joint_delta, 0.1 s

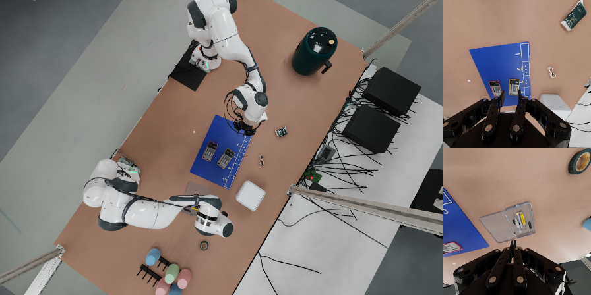R joints 12 29 2 -94 -1 94 17, 510 -391 146, -48 -14 -87, 1 -99 15, 3. L joints -57 10 22 -115 -25 133 -111, 486 123 234, 1 -31 -95, 100 2 0, 35. Camera 513 -136 1423, -7 10 -99, 84 54 0

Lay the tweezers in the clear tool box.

R462588515588479437323497 L500498500498503499500501
